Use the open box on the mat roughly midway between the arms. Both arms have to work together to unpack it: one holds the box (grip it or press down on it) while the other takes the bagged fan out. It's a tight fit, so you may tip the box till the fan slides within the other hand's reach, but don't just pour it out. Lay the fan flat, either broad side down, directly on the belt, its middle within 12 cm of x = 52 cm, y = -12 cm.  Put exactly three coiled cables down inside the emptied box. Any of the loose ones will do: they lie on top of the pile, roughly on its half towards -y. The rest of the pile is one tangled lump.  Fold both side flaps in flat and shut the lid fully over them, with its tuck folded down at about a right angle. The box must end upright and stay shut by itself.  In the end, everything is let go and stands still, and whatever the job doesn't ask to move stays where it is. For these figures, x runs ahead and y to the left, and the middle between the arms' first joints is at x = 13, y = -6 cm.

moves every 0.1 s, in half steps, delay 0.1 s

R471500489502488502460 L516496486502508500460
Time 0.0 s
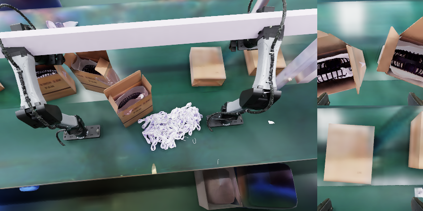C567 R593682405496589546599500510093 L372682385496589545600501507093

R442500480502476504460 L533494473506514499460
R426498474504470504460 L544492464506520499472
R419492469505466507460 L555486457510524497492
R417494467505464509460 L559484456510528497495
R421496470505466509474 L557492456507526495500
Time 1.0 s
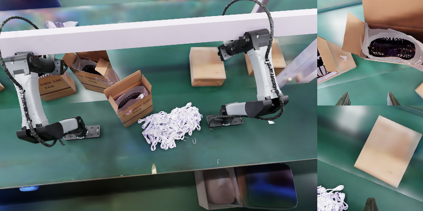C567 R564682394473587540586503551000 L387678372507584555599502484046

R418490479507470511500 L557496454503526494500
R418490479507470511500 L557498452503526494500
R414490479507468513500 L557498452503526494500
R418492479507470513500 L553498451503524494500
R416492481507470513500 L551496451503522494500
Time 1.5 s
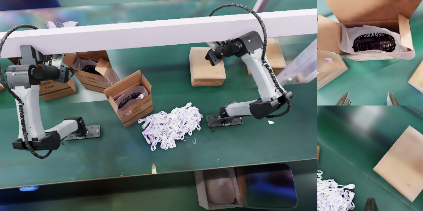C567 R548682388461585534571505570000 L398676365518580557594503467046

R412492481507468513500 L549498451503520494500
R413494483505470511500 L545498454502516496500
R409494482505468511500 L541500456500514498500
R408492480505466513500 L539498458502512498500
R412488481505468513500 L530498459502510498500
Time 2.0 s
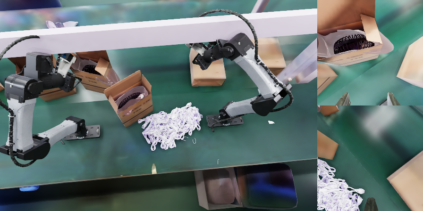C567 R533683382452584525554506584000 L410674355531577556586503448046

R408484480507466515500 L528496459504508498500
R404480478508464515500 L526496463504504498500
R406476478510464517500 L526496466504504498500
R406474478510462517500 L519496476506498499500
R404472476510462517500 L516494482508496497500
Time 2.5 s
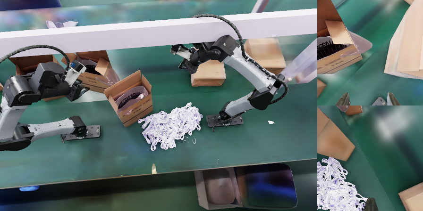C567 R518685376445582515535507594000 L420673346542575551575503434046

R406472476508462517500 L516492486508498497500
R405476470508460517500 L519494492510498499500
R407478466508460517500 L524498497510500499500
R411478465508462517500 L528498499510504501500
R412478459508460517500 L530500501510506499500
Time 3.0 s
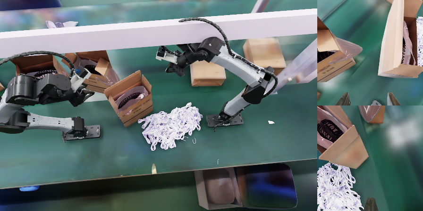C567 R502685370440580503512506599000 L426672341548572550568506427046

R414478457506460517500 L536498504510510499500
R418478457506462517500 L538498500510512497500
R439478469504472517500 L530498501508510499500
R449480473505476515500 L528498501508512499500
R454478475505478515500 L524498501508510499500
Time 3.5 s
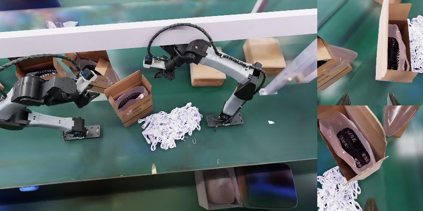C567 R490685363437578492493504600000 L432673341552569550564507423046

R452478475505476515500 L524498501508510499500
R456482477503478512500 L522498498506510499500
R462484480503482510500 L520498498506510501500
R466482480503484510500 L518500498504510500500
R468482481503486510500 L519502496504510500500
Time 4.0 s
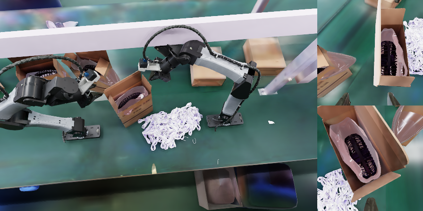C567 R485685360437576487483502599000 L435672341555567550561510421046

R470484483501486510500 L517502496504510500500
R470484483501486510500 L517502496502508500500
R471486487501488510500 L515500495502508500500
R475484489501490510500 L513502495502506500500
R481484492501492510500 L508502497
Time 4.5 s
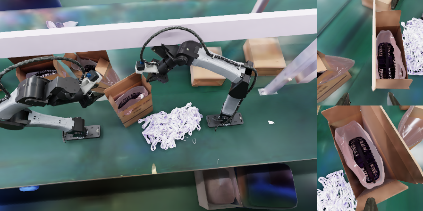C567 R482685358437576485479502598000 L436672341556567549558511419046

R481482492501492510500 L506502497
R483482492501494510500 L504502496
R483482492501494508500 L504502496
R485486494501494508500 L504502498
R490490497499496506500
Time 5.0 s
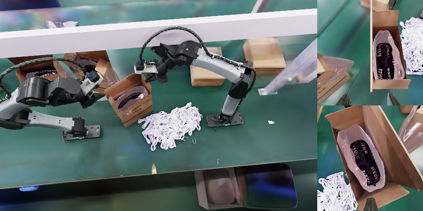C567 R480683357434574484477501597000 L437673340557567549557511419046

R496498500
hold
hold
R502504502
R502504502
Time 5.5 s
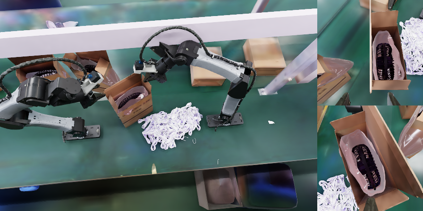C567 R480682357433573482475501597000 L437673340557566548556511418046

R502504502
R502504502
R502504500
R500504500
hold
R492530501 L514510503
R484554502 L529520509
R502564516 L539528516
R523548533 L542528522
R548550543 L539526526
R563566553503504492500 L537522526503502494500
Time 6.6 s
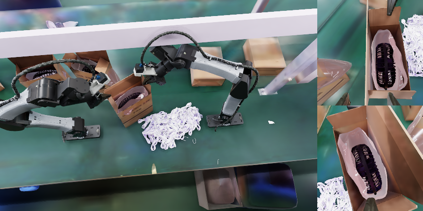C567 R480689359430569480473501596000 L443680343554568549557512419046

R546560537503502488500 L528510519503502492500
R541530526502498504500 L527506515503502492500
R536496522500496520500 L525504515503502492500
R542494520497496526500 L522508518
R530482517499496526500 L519506514
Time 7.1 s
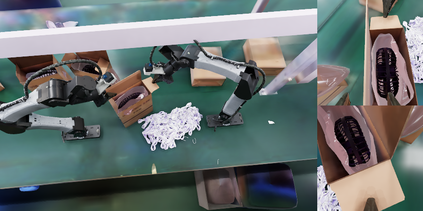C567 R491701368433571481477504597000 L447684347555567549557512419046

R519476510501494526500 L513500509
R514474505501494526500 L508494503
R515478506499496524500 L504494502
R515478506500496522500 L502496502
R514476505500496520500 L500496502
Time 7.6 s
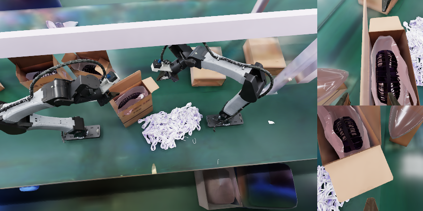C567 R494701370425563479476503597000 L449685348556567549557512418046

R515478506500496520500 L500496502
R516480504500496520500
R514482499500498516500
R508480497501498512500
R505478494503498510500
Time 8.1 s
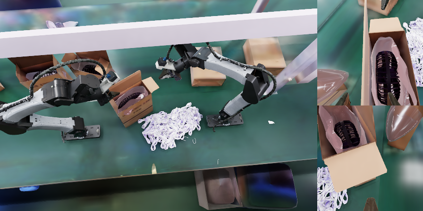C567 R496701372420557478476503597000 L449685348556567549557512419046

R505480494501498508500
R507484495501498506500
R507486495
R506488497
R504494496
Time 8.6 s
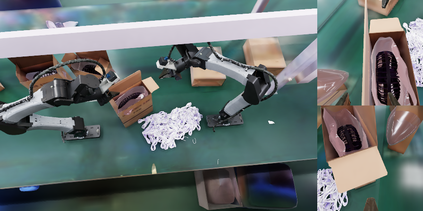C567 R496699372419554478475501597000 L449684348556567549557512419046

hold
hold
hold
hold
hold
R510516505514496503500 L500500500500500500460
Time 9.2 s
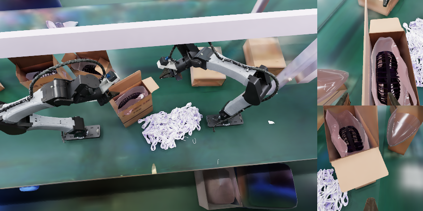C567 R497698371419554478474501597000 L449684348556567549557512419046

R521532510525492509500 L500500500500500500460
R531544513535488512500 L500500500500500500475
R530542517543484517500
R524534519546482519500 L502504498
R522534516548480519500 L502504498
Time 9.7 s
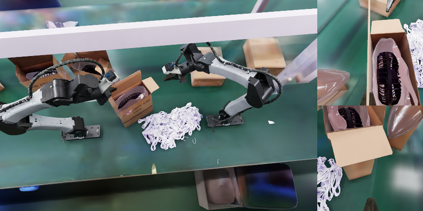C567 R503708373418554482469484594000 L449684348556566550557512419002

R518532516550480521500 L502488496502502504500
R516532516550478521500 L505470494505502507498
R510532515550478521500 L511456507509512507498
R506532517550480521500 L516448520514522505498
R501534514550480521500 L522460537516534504498
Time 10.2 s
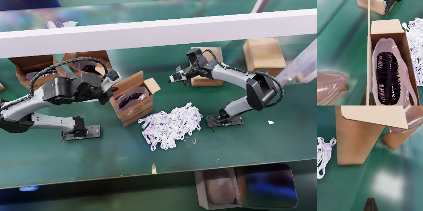C567 R508718376414549486462457582000 L451682349555568548553515417002

R496536516550480519500 L530460543516546500498
R490536517550480519500 L541458547518554498498
R486540519548480519500 L551456548521562494498
R482544516548482519500 L553456554521558492498
R478542516548482519500 L548458561523552488498
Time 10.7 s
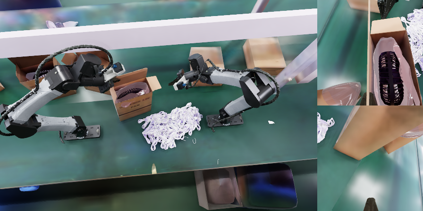C567 R508727377411544489459433562000 L453681361559571537532521408002

R476540518550482519500 L540460564523544488498
R474536517550482521500 L531460568526536487498
R478520514539488516500 L525458545524528486498
R481518510535488516500 L522458542524524486498
R481514510533488515500 L518456542522520486498
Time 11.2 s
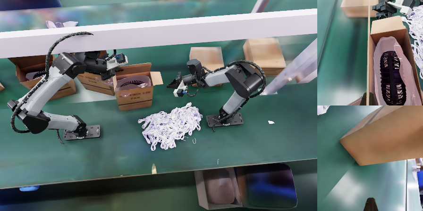C567 R506735380408538491462417540000 L455682372565570530517526405002

R483526508529490511500 L515456550522516486498
R488522503519492508500 L516454540519512488498
R490514503519494508500 L517452534519512488498
R488512503517494506500 L515450530520512486498
R490520501514494503500 L511452533520508486498
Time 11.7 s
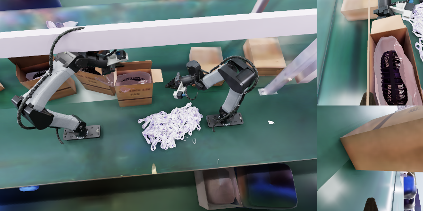C567 R504738382406533492466410525000 L455682379566569528512528405002

R492522499512494503500 L511454529519508488498
R492520497510494503500 L513452530519508488498
R492520497510494503500 L513452530519508488498
R492520497508494503500 L511452529517506488498
R492520495506496501500 L511452525517506488498
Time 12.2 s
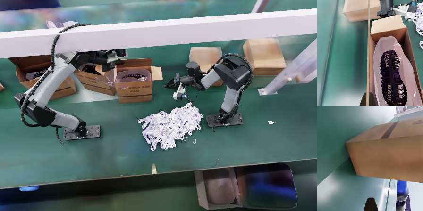C567 R503740382405531491467407517000 L455683383567569528510530405002

R494516495 L512450519517506488498
R496510496 L512450515515506488498
R496512496 L513452511515504488498
R497514494 L511452511515504488498
R497514494 L511454509513504487498
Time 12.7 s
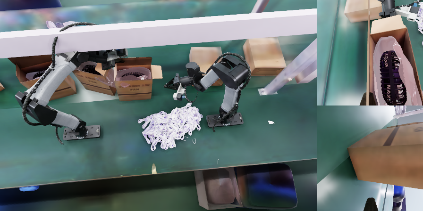C567 R502741382405531491468406514000 L455682384567568528509531405002

R498514496 L511454509513504487498
R500510500 L511456509513504487498
R500506502 L509464507511502489498
L509474507509502491498
L508480501507502493498
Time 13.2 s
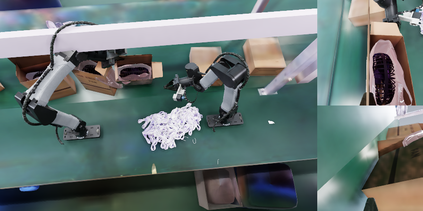C567 R502742381406532490467407515000 L455678386570565531510535407002

L504486496502502496498
L503494492
L501496492
L499500494
L496502496
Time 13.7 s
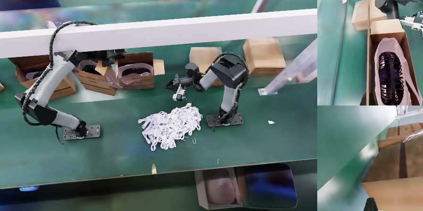C567 R502742381406532491467407515000 L456676386572562531509536407002

L496502498
L496502498
L496502500
L496502500
L496502500
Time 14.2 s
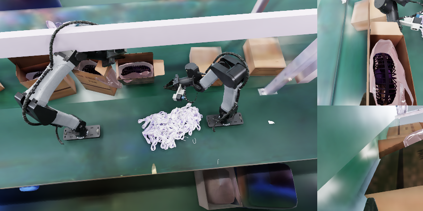C567 R502742382406532491467407516000 L456677386572563531509536407002

L496500500
hold
hold
hold
hold
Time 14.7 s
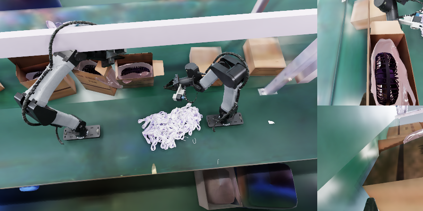C567 R502742382406532491467407516000 L456677385571563531509536407002

hold
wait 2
R474502499
R446506496
R424506498
R419504504
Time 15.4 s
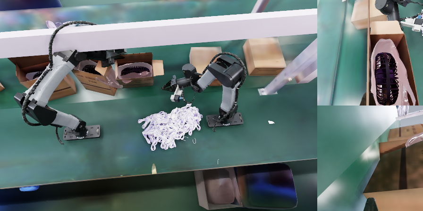C567 R496744379406533488466407515000 L456677385571563532510536407002

R419502510502506502500
R420502512502506502500
R442504540502506502500 L502496502500502496498
R464504571502508502500 L502490502501502494498
R487502563500506500500 L502490502501502494498
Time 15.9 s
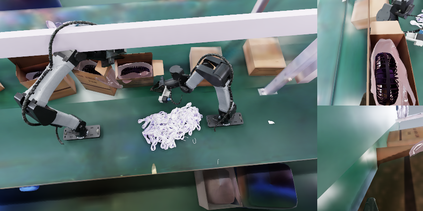C567 R480745382406531489468406514000 L456677386571563532510536407002

R497506568 L505494490509504495498
R497510564 L508498481517504496498
R496516574 L507508475522504498498
R498518578 L509522473526504501498
R500518574 L512534479526502503498
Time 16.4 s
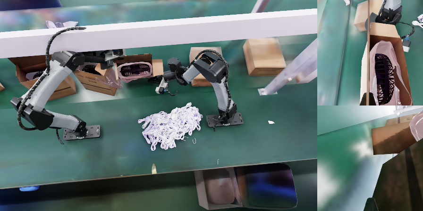C567 R478746398405531492469406516000 L455676381572559537510544411002

R498516572 L512544483528502505498
R498514572 L514550485528502505498
R498512572 L514554485530502505498
R501510570 L514560485532502503498
R501508568 L514566485532502503498
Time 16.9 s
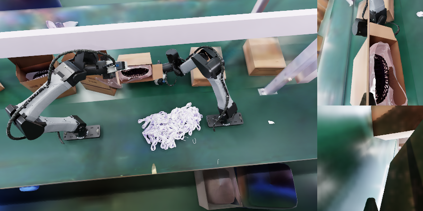C567 R476749413405531492468407516000 L456685376569555546508558419002

R501506566 L514572485532504503498
R501502564 L516574486532504503498
R502498559 L515578488526504503498
R502494555 L515580488520504502498
R501490548 L515582490514504501498
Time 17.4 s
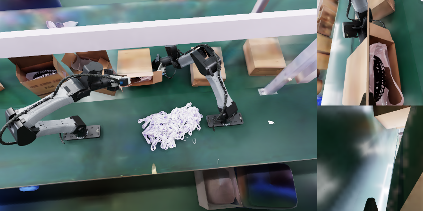C567 R476752426406533491466408518000 L456700372568550554507569428002

R501488546504496502500 L513588487510504501498
R502484538504496502500 L514596483506506503498
R501480530504494504500 L512604481504506504498
R500478518505494507500 L512582483502506504498
R499476512505492507500 L510580483499506506498
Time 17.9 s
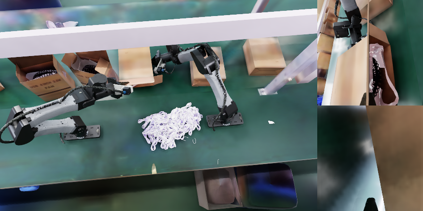C567 R476754433406535493465408519000 L457713371568546557508573432002

R499474506505492507500 L508580483497506506498
R497472506505492509500 L506586481495506508498
R498472504505492509500 L504586480493508509498
R496464498505492509500 L504568478495506512498
R495458491505490509500 L504554476495506512498
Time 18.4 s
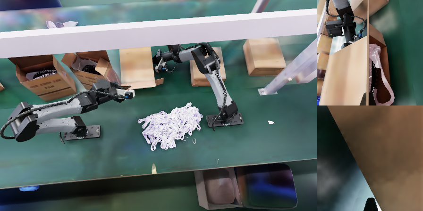C567 R478754435407535494464409519000 L459720370569544558508574433002

R495452487505490509500 L505548474495506514498
R495448485505490509500 L503548472492506515498
R498444484505492509500 L503548472492506515498
R500438482505492509500 L503548470490508517498
R500434482505492509500 L503548470490508517498
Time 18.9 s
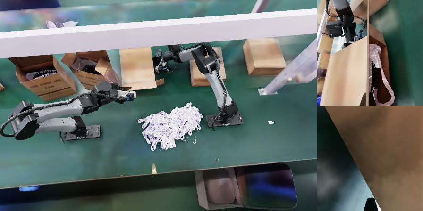C567 R479754434407535493464409519000 L460720368568544559508575434002

R495434487505492509500 L501546476490508517498
R493434491507492509500 L498544480492506515498
R493434493509492511500 L498542484492506515498
R493434493509492511500 L498542484492506515498
R491432493509492511500 L498542484493506513498
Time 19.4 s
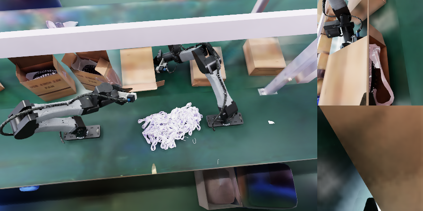C567 R479754433407536492463409521000 L460721367568545558507575434002

R491432493509492511500 L497540486493506513498
R491436493509492511500 L497530490493504509498
R493452493507492509500 L497520494495504506498
R495476489503494506500 L499512494
R497498490500494504500 L500506496
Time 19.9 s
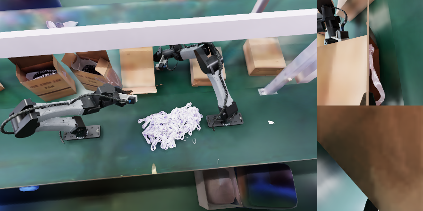C567 R479745434406532493467407516000 L460725365565551555502572431002

R497508492 L502502496
R497508494 L502502498
R496508496
R496510496
R498512496
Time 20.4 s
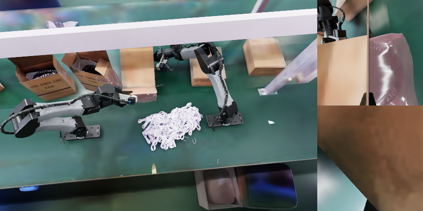C567 R479744433405531491468406515000 L460725365566551555502572431002

R498512496
R498512496
R498512496
R498512496
R494534501 L495502506500502498498
R491556509 L493502513500502496498
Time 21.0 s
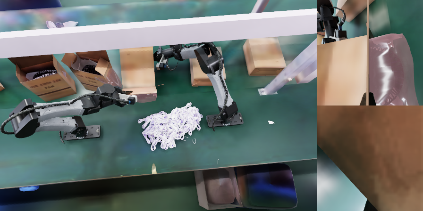C567 R479744434405531491468406515000 L460725365566551555502572431002

R489560511499502494500 L490496515501502494498
R489548513499506490500 L490488515501500494498
R501528510502510484500 L495488510
R509520507502512480500 L497488506500496496498
R512518497500512482500 L495476514497496494498
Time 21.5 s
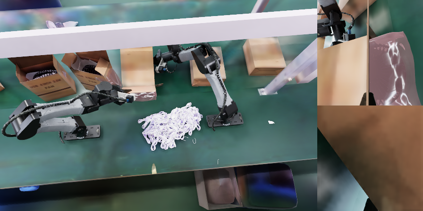C567 R478754433407535491464408517000 L459725368568549554502572431002

R515512488500512482500 L494464523495496491498
R518508480498512484500 L492454533489496491498
R519508474498512484500 L494446542487494491498
R517508474497512486500 L495442548487492491498
R517508474495512485500 L496438554487490491498
